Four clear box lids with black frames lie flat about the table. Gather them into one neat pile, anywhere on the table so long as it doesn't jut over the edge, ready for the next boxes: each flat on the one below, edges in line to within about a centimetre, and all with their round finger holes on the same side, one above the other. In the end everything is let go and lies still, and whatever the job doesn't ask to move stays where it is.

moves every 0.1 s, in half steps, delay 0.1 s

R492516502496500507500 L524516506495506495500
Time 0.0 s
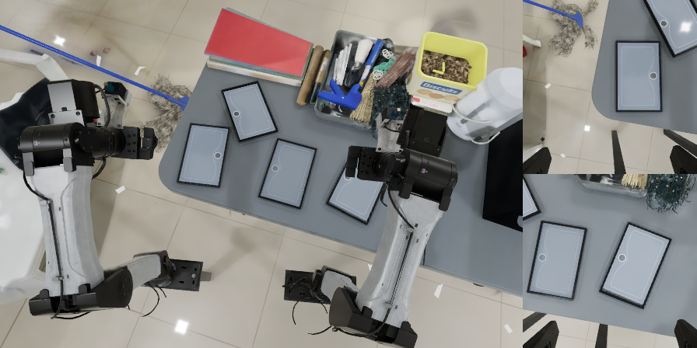C570 R566655316505589546599500489095 L429653328506588548599499490095

R485534504492502515500 L549534513488510489500
R485530504494502514500 L545532512488510489500
R479534512497502519491 L554536520490506486491
R472532520500504521491 L561534524494504485491
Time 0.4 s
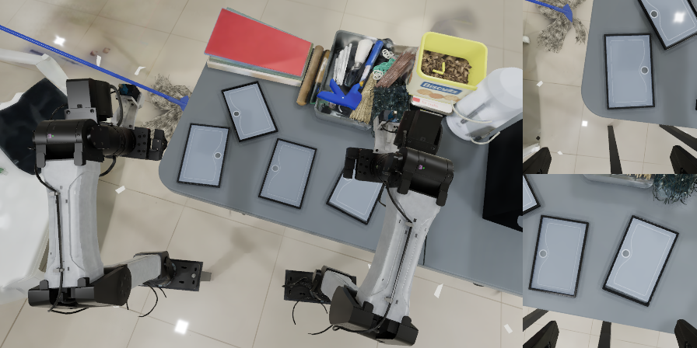C570 R565660316502591542599504488091 L435658329510590542599495485091

R466538526501504525495 L579540528495506483495
R470526525504504522500 L564532528496502485500
R469530523502504520486 L562532528496502485486
R471532521499504519486 L568532528496502485486
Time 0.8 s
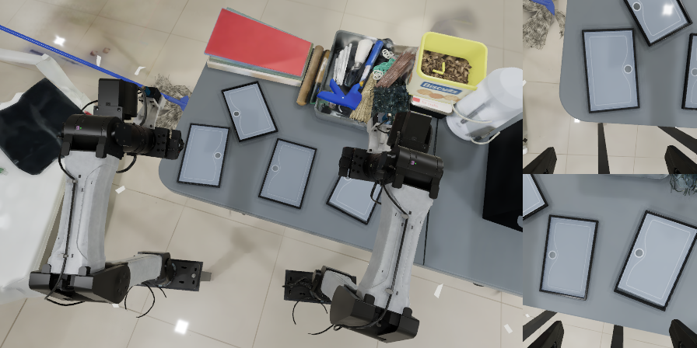C570 R562666319494591541598513486077 L446665332518591537598489481077

R468540519497502519492 L580538525496504485493
R473532516496502516500 L567532523496504487500
R475532515498502515485 L565532523496502485486
R474532518498502515486 L570532526496502485486
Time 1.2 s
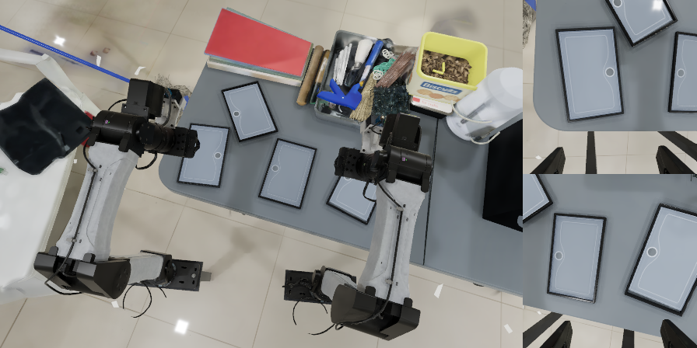C570 R559671320489591539597518484066 L455670334523592533596484479067

R471540516497502518493 L582538525495504483492
R475530515498500515500 L568532520496504485500
R473530516498500515489 L568532518496502485490
R472532518498500515489 L572532519496504485490
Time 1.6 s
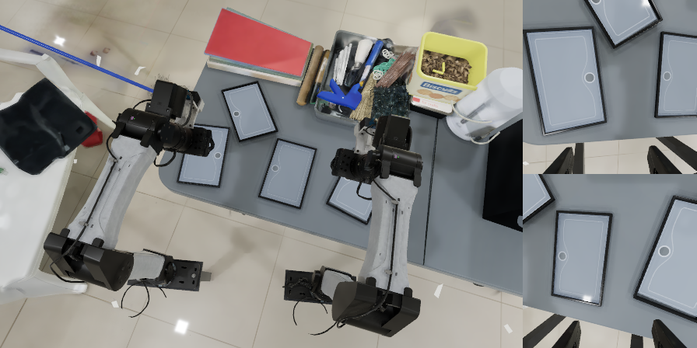C570 R556677322485592537596523483054 L466676336528591530595478477055

R468540518496500516494 L585540520494506485494
R473534516496502516500 L571534515494504487500
R473534516496502516500 L569536516494504487500
R472534518499502517500 L572534513494506485500
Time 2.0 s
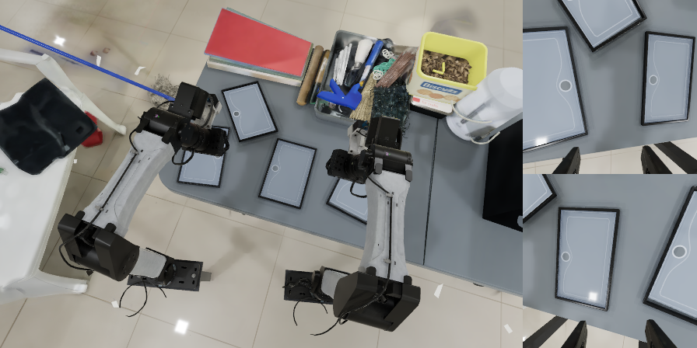C570 R553684324479591535594528482049 L478682338534591525593472474049

R466542520497500518500 L585542513493508483500
R471532516496500516500 L565534509492506488500
R474532518496500516500 L565536509492506488500
R474536520498502515500 L569536509494506485500
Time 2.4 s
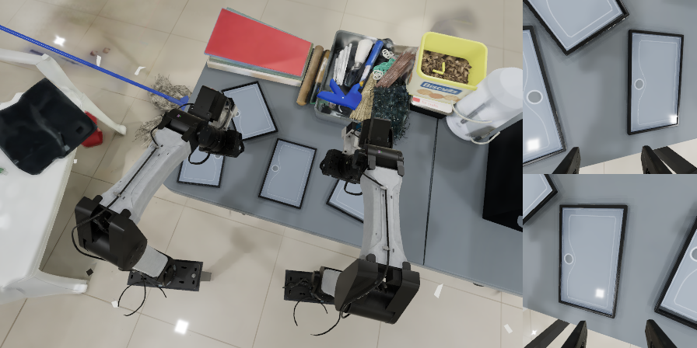C570 R550690327474591533593533481049 L487689339539590520590467472049

R468546519495500518500 L582542510494510485500
R471538514496500516500 L568536506494508487500
R474538518496500516500 L566540506492508488500
R474540520499502517500 L566542506492508486500
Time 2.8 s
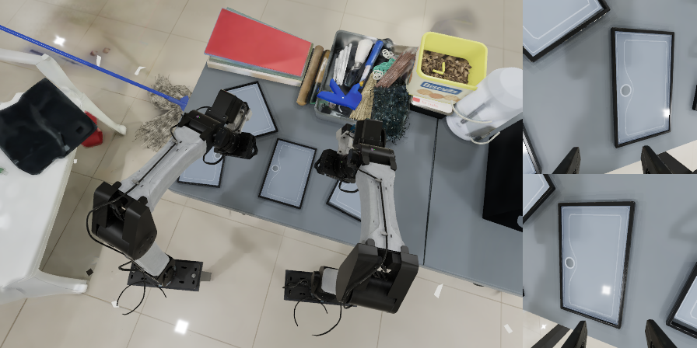C570 R548696328470590531591537480049 L496694340543589516588463469049

R471550523497500518500 L576552505491510484500
R474540518496500516500 L561540503492510488500
R475544515496500516500 L557544503494510487500
R477548515497500518500 L554550501492510488500
